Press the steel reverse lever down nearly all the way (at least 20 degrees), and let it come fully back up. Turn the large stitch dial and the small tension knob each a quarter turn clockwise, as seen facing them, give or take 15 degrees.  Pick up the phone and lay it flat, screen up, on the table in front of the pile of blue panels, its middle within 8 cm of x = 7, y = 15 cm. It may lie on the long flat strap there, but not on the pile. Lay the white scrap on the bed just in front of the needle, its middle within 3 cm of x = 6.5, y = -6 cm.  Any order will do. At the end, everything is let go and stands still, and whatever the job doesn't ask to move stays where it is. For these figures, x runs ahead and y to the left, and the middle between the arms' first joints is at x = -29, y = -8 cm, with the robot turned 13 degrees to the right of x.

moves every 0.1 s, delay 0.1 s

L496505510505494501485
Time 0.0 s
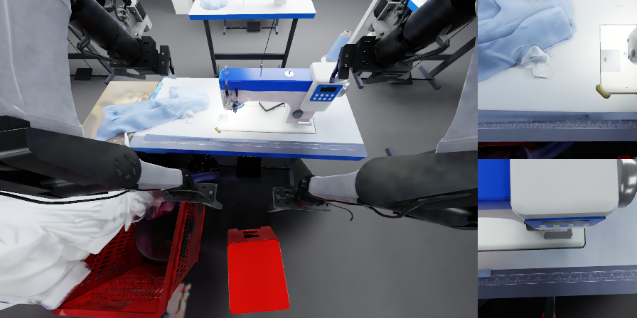C567 R575563334506589546599498489092 L441563345504588548600499493092

L492509521510488502485
L491516523512485502492
L494514523515484502500
L494514523517483502500
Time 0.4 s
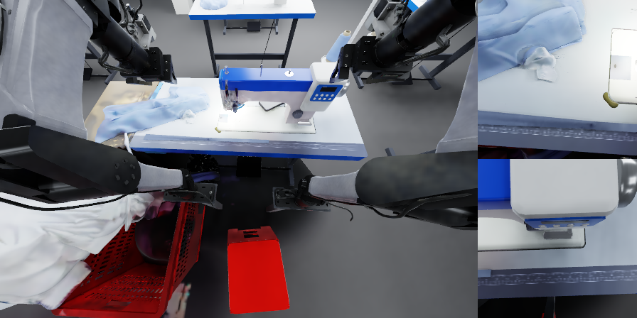C567 R575563334506589546599498489092 L440571348499587549600500502078

L494515524518482502500
L493518527519480502500
L492521529520478502500
L493510525518482502500
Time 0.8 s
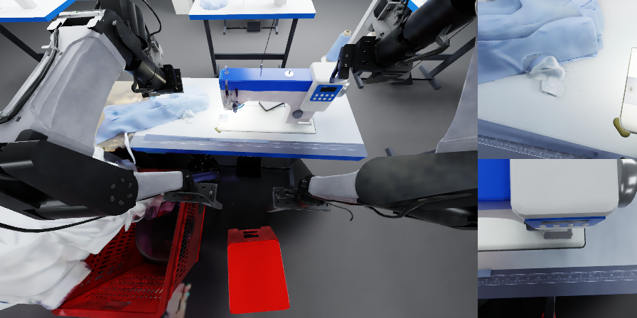C567 R575563334506589546599498489092 L439583351489583555599502517078

L492509525518482501500
L492509526520481501500
L494513522517483501500
L495518521517482501500
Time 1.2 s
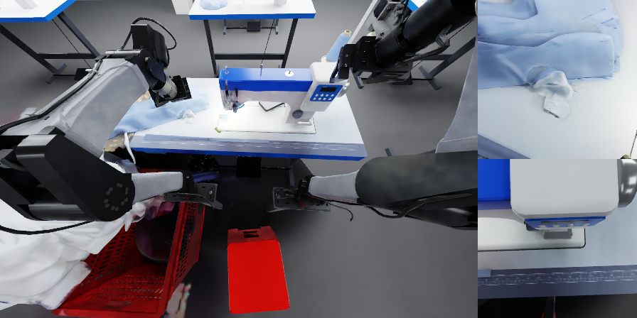C567 R575563334506589546599498489092 L438593356479578559595502532078

L495518525518481501500
L495521524516482501500
L495526522514482501500
L495525521515482501500
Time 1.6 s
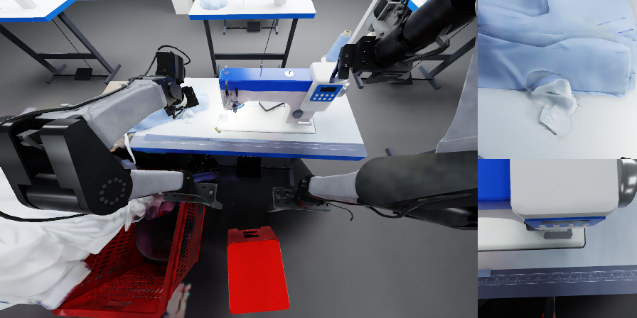C567 R575563334506589546599498489092 L438604360469572562589500545078

L496525520515483501500
L496525517512485501500
L496519515511487501500
L497515513509489501500
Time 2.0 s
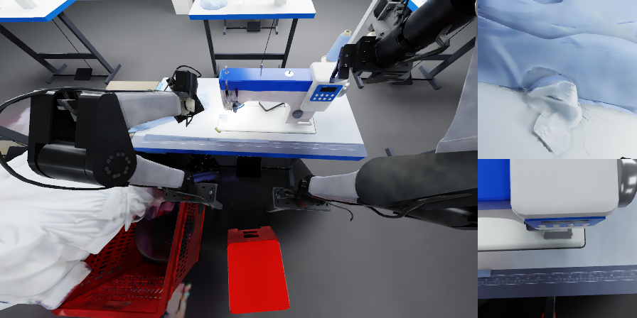C567 R575563334506589546599498489092 L438616363460569561583499556078

L498511510508491501500
L499509506505494501500
L499508502503496502500
L499508500501497502500
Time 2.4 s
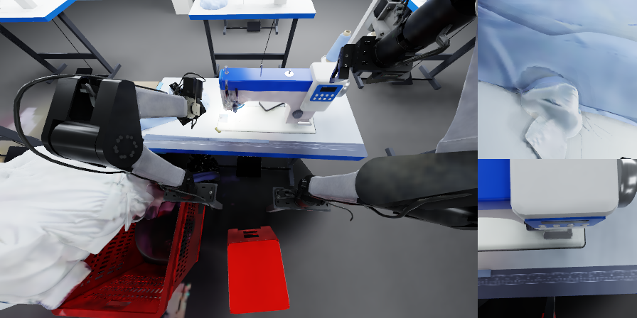C567 R575563334506589546599498489092 L438621365456567560579497561078

L500509499500497502500
L500509499499498502500
L500509499499498502500
L499509498499498502500
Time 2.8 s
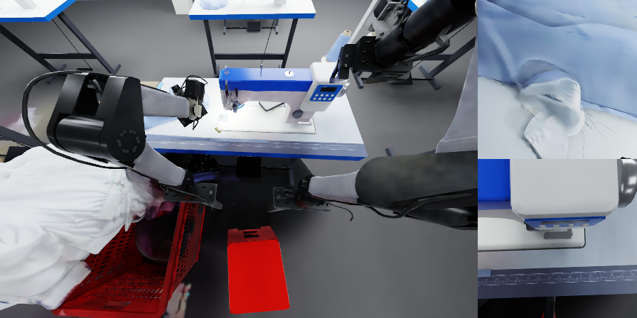C567 R575563334506589546599498489092 L438624365455568559579498562078

L499507498
L499504499
L499502500
L499501500501498502500
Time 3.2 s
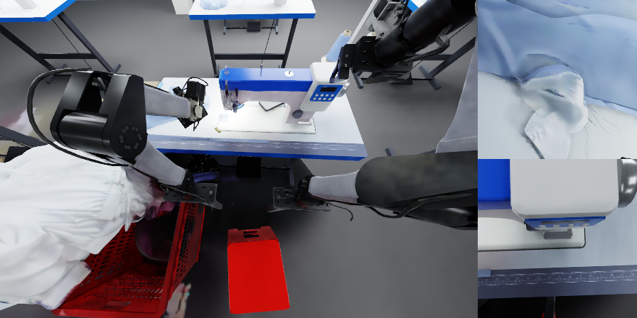C567 R575563334506589546599498489092 L438626364455568558579499562078

hold
L499501500501498502500
hold
hold
hold
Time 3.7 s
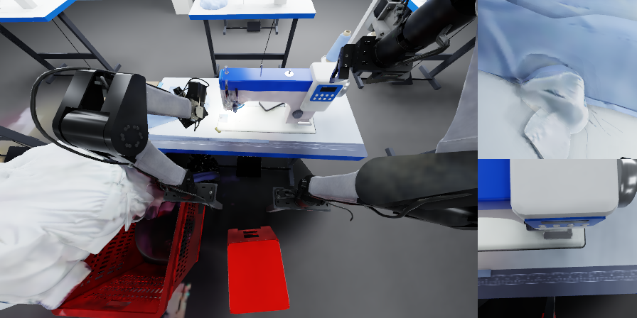C567 R575563334506589546599498489092 L438626364454567557578500563078

hold
hold
hold
hold
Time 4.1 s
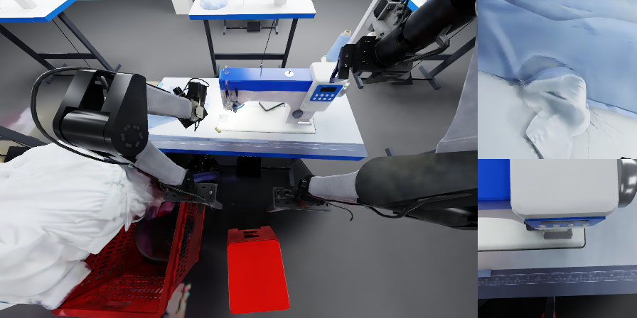C567 R575563334506589546599498489092 L438626364453567557577500563078

L495500506504494501500
L489500512509486501500
L486503516510483502500
L487501521511482502500
L491499527512486501500
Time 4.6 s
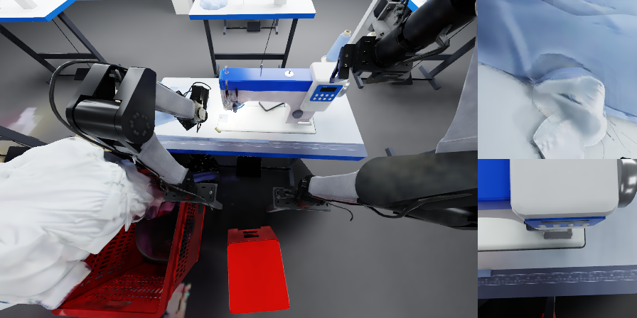C567 R575563334506589546599498489092 L435631365445565553570501571078

L494499528511489500500
L496497522509493499500
L496500516506496499500
L496501512505498500500
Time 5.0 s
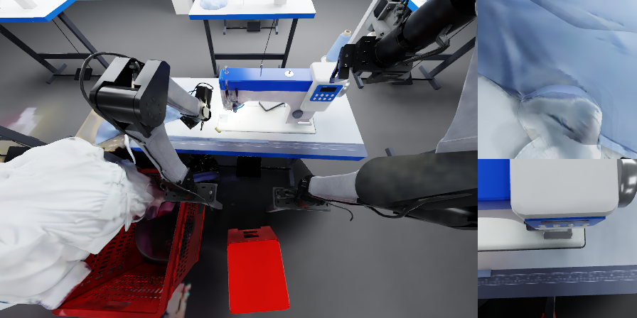C567 R575563334506589546599498489092 L434634370440561552563497577078

L497504511503499500500
L497504509
L496503506501500500500
L496502504500500500500
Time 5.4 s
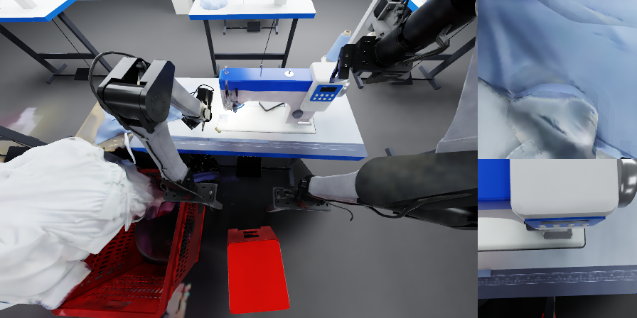C567 R575563334506589546599498489092 L434636372440560553563495577078

L496503501498500501500
L495506499497499501500
L495507498496499501500
L495504499
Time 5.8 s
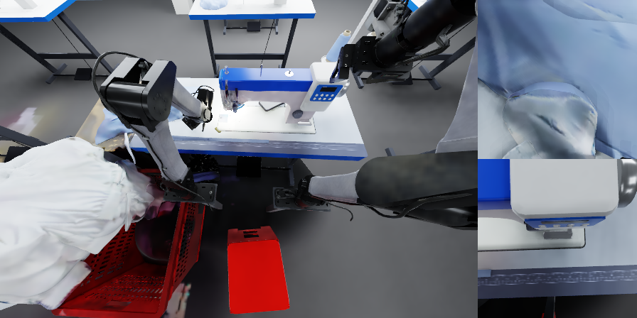C567 R575563334506589546599498489092 L434637372440560553563495578078

L496504499
L496504499
L496504499
L496504499
L496504499
L497503499
L497503499
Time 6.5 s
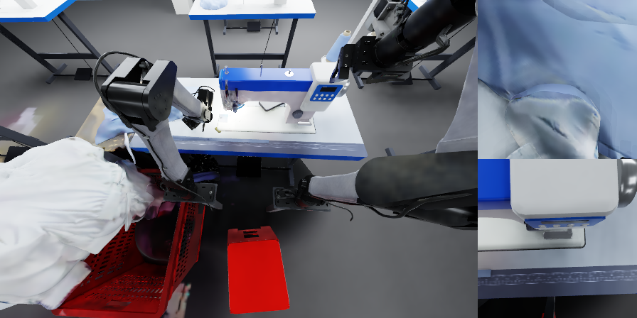C567 R575563334506589546599498489092 L434637372439560552562496578078

L498503498
L500503498
L501503498
L502502499
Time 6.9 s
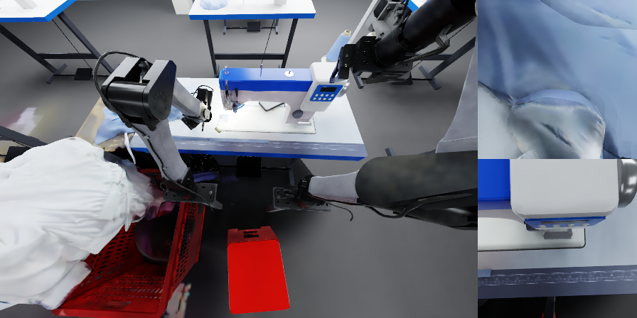C567 R575563334506589546599498489092 L433637372438560551562496579078

L502502499
L502502499
L502502499
L502502499
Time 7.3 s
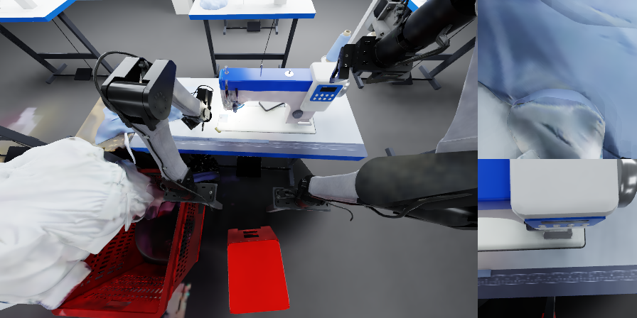C567 R575563334506589546599498489092 L433637372438560551562497578078

L501502499
L501502499
L501502499
L501502499
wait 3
L501501499500501499495
L501501499500501499495
L501501500501500499492
L502501500501500499492
L502501500501500499492
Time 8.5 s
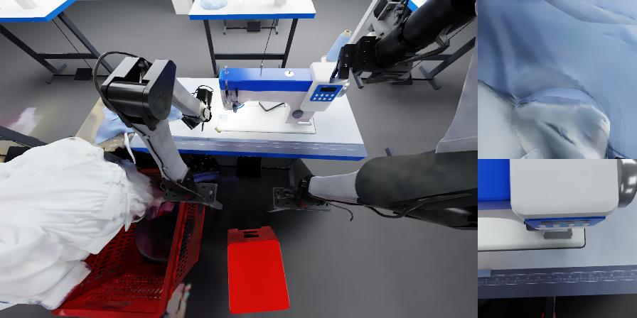C567 R575563334506589546599498489092 L432638372438560550562499578067

L502501500501500499492
L501501500501500499492
L501501500501500499492
L501501501501500499492
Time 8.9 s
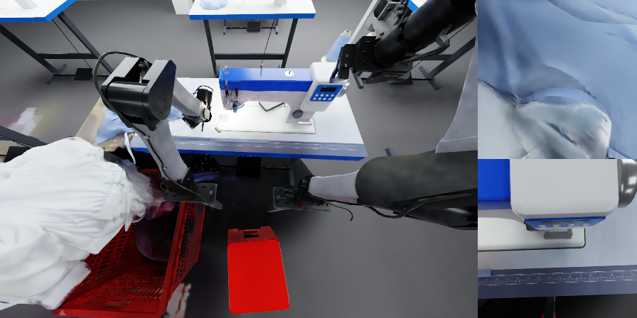C567 R575563334506589546599498489092 L432638371438560550562499578059

L501501501501500498495
L501501501501500498495
L503488497502500498506
L506476494502499498500
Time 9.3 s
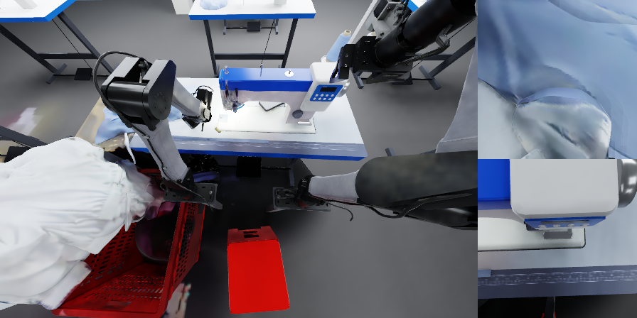C567 R575563334506589546599498489092 L432638371438560550562499578059

L507469492502500498500
L506463492501500501500
L503466497503499503500
L499472499503499504500
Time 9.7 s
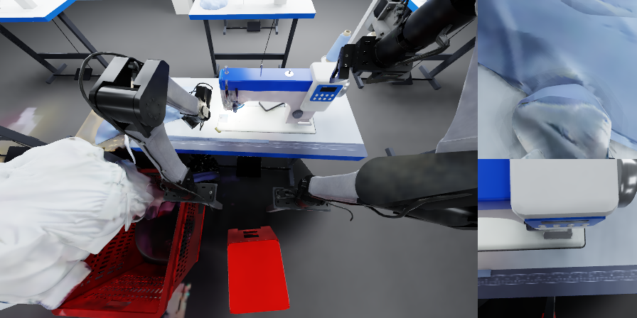C567 R575563334506589546599498489092 L435635369442565549563497577059

L497477503504498505500
L496476505506498505500
L496475507507497505500
L496475507507497505500
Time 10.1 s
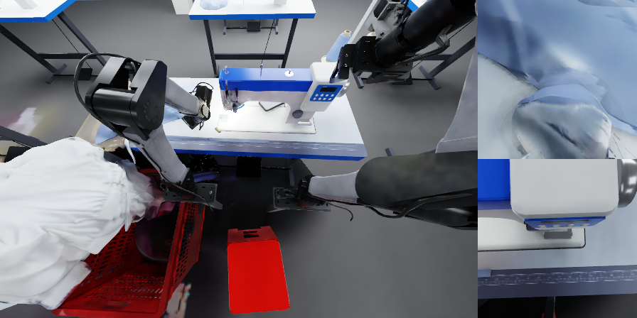C567 R575563334506589546599498489092 L435634367443567548564499577059

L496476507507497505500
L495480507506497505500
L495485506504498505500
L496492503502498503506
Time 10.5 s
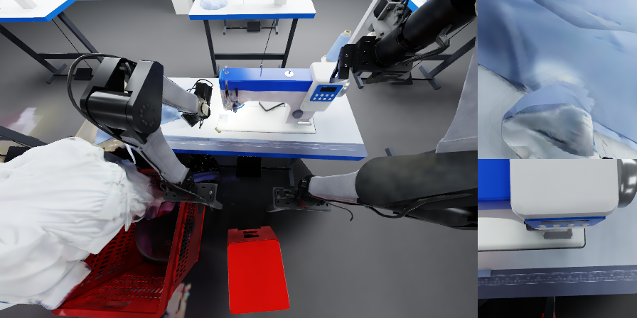C567 R575563334506589546599498489092 L435629369441563550563497578055

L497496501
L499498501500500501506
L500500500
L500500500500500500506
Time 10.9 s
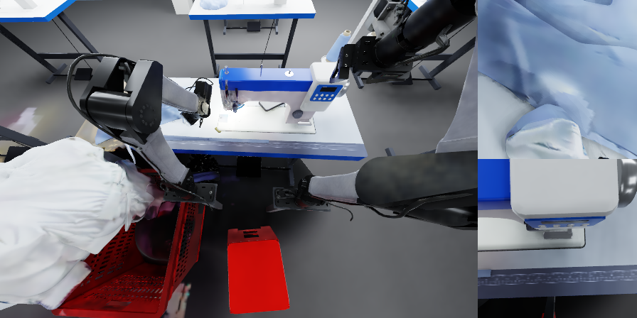C567 R575563334506589546599498489092 L434628369439561550562497578051

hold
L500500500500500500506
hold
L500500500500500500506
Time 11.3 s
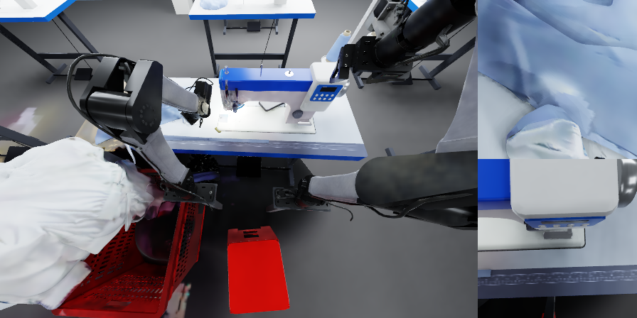C567 R575563334506589546599498489092 L434628369439561550562497578046

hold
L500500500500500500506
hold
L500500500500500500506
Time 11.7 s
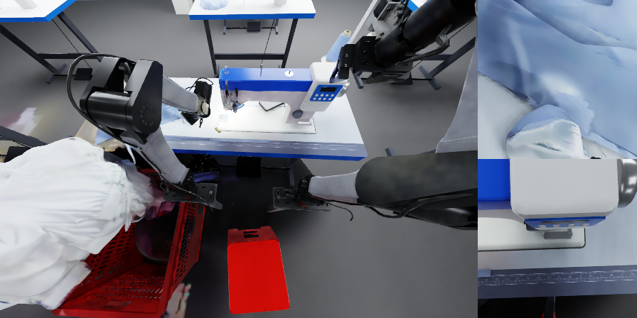C567 R575563334506589546599498489092 L434628369439561550562497578042

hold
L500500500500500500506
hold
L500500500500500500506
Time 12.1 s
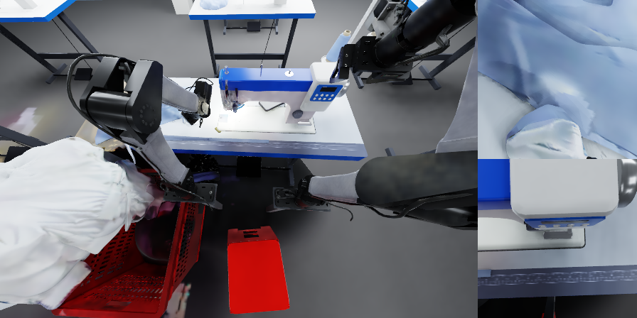C567 R575563334506589546599498489092 L434628369439561550562497578038

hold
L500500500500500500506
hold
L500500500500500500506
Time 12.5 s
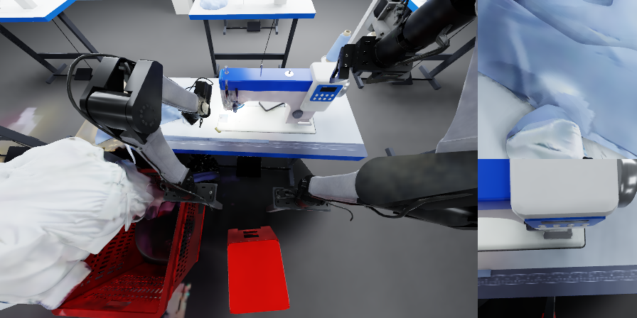C567 R575563334506589546599498489092 L434628369439561550562497578033

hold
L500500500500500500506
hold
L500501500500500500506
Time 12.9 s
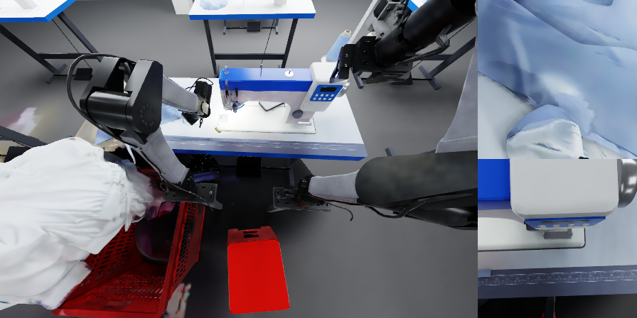C567 R575563334506589546599498489092 L434628369439561550562497578029

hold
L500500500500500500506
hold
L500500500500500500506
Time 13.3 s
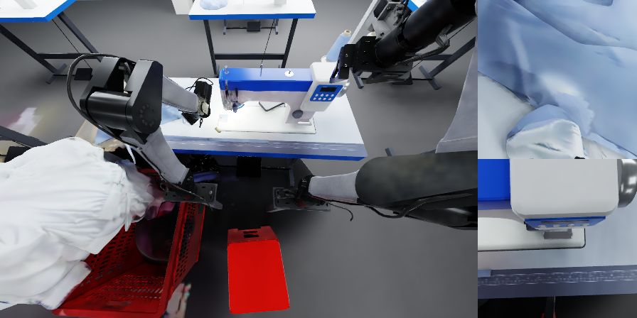C567 R575563334506589546599498489092 L434628369439561550562497578024

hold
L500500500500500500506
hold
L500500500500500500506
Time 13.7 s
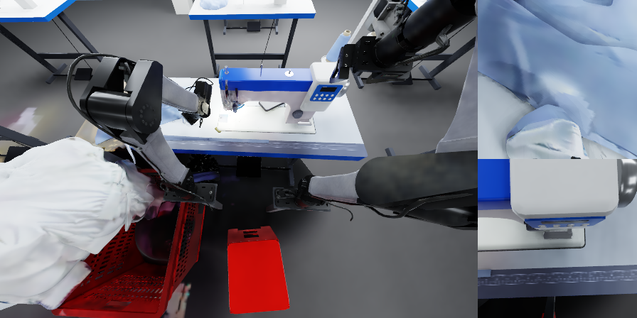C567 R575563334506589546599498489092 L434628369439561550562497578020

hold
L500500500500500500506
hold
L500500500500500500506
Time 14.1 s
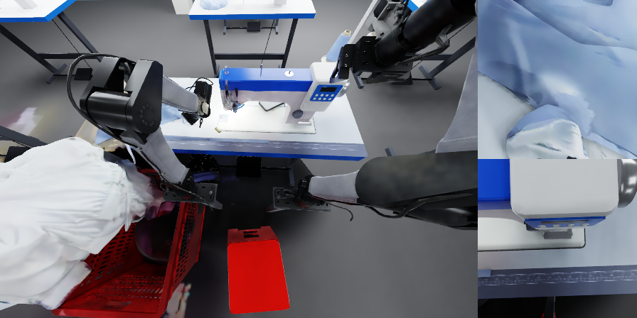C567 R575563334506589546599498489092 L434628369439561550562497578014

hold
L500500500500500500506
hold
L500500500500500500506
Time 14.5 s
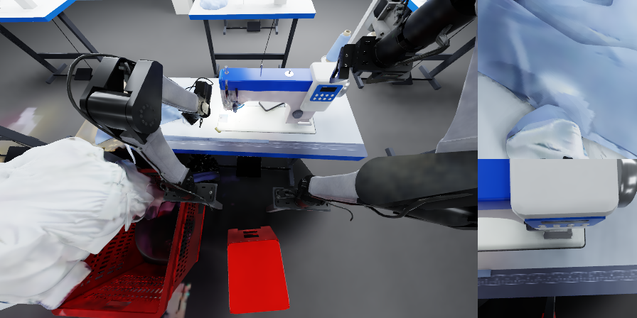C567 R575563334506589546599498489092 L434628369439561550562497578010

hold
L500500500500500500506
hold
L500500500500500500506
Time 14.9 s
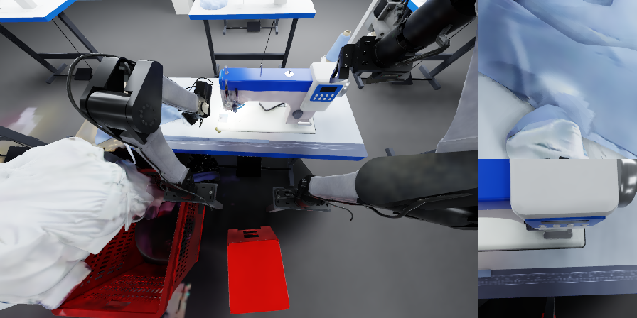C567 R575563334506589546599498489092 L434628369439561550562497578005

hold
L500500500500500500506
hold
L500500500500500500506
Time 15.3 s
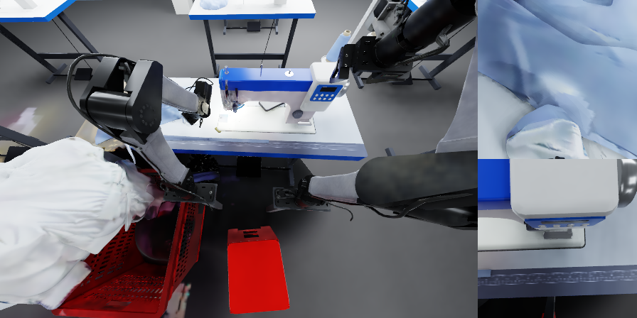C567 R575563334506589546599498489092 L434628369439561550562497578001

hold
L500500500500500500506
L501501500500495496540
L502502499500490492540
L503503499498486490540
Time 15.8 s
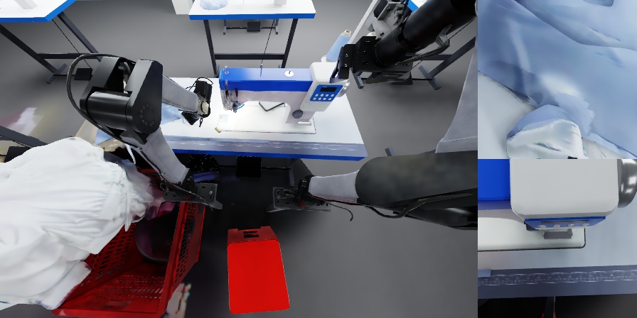C567 R575563334506589546599498489092 L434627370439562549559495580039

L503509495494483489538
L502518489491482488530
L502524484488481488511
L501526479486482489500
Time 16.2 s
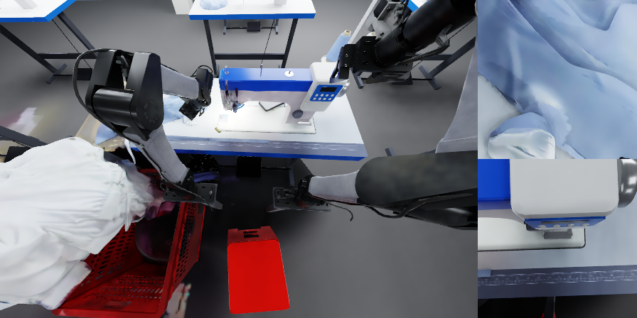C567 R575563334506589546599498489092 L435623373438566541545487588077

L500525477486483491500
L498522480487487493500
L497520483488491496500
L497519486489495497500
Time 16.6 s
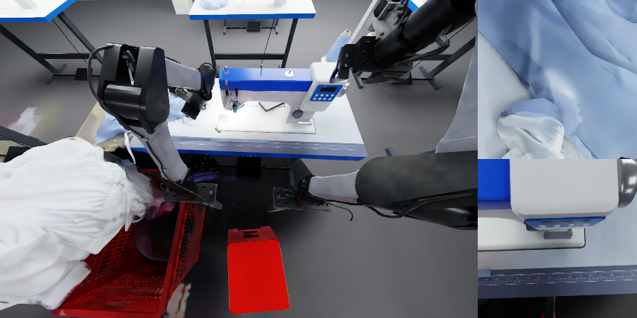C567 R575563334506589546599498489092 L436624372437572531534489593077

L498519487490497497500
L499519488491498497500
L499519489492498498500
L499518491493498498500
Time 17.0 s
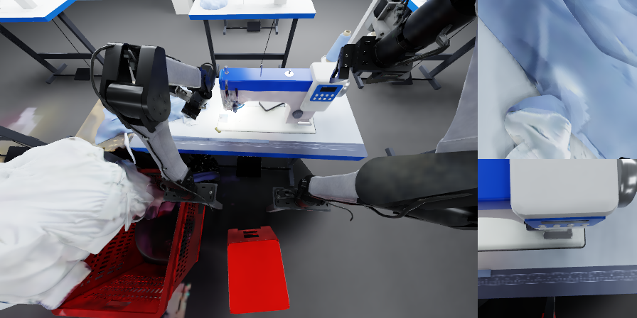C567 R575563334506589546599498489092 L436625371437573528532492594077

L499515492494498498500
L498509494496499498500
L498503497
hold
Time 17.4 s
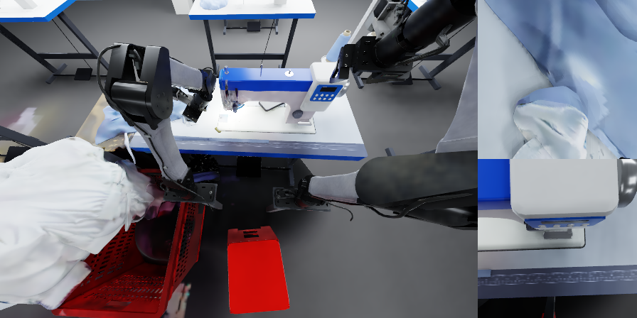C567 R575563334506589546599498489092 L436629369438575523530496595077

hold
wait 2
L500505504503499501500
L500511508506498500500
L499517507505498501500
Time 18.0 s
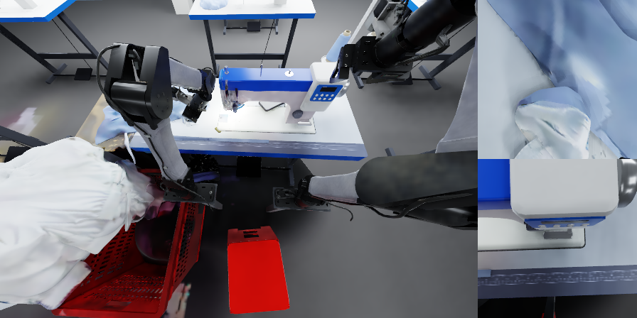C567 R575563334506589546599498489092 L436629369439576522530496595077

L499519505504498501500
L498519502503499501500
L498514501503499501500
L498511501
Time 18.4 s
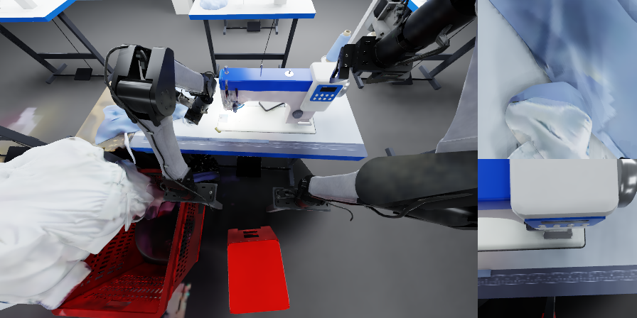C567 R575563334506589546599498489092 L436634369439576522529496596077

L498511501502499501500
L498512499
L497513497500500502500
L497512495499500502500
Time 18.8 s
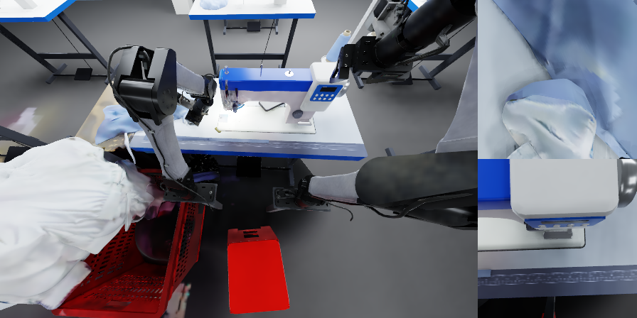C567 R575563334506589546599498489092 L436636369439576522529496596077

L497509496
L497507498
L497505498
L498505499
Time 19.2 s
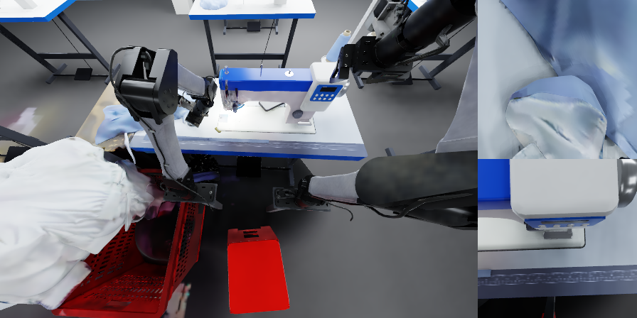C567 R575563334506589546599498489092 L436637368438576521529497596077

L498505498
L498505499
L498504499
L498502501
L499502500
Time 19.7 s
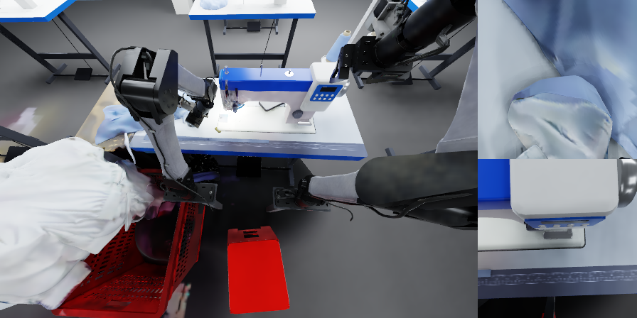C567 R575563334506589546599498489092 L435638368438575521529497596077

L500502500
L500502499
L500502499
L501502499
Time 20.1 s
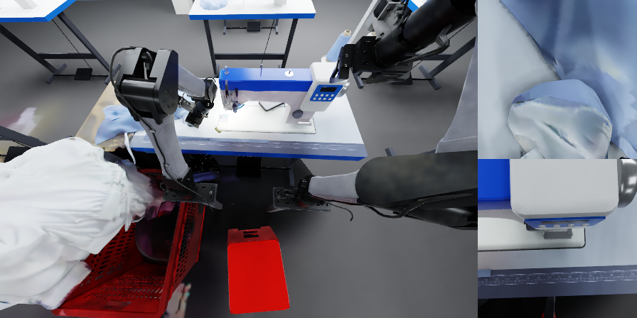C567 R575563334506589546599498489092 L435638368437575521529497596077

L501502499
L501503498
L501502499
L501502499
L501502499499500499495
L501502499499500499495
L501502500500500499492
L502502500500500498492
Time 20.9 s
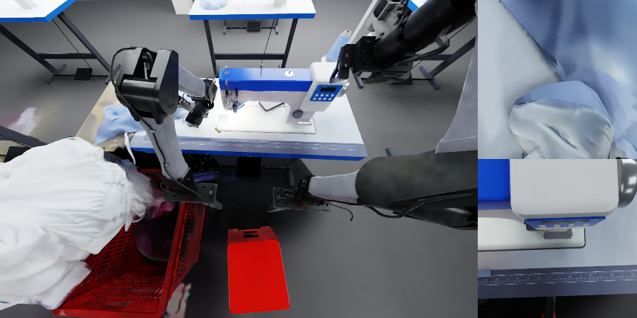C567 R575563334506589546599498489092 L434638368436574521529497596071

L502502500500500498492
L502501501500500498492
L502501502501500498492
L502501502501500498492
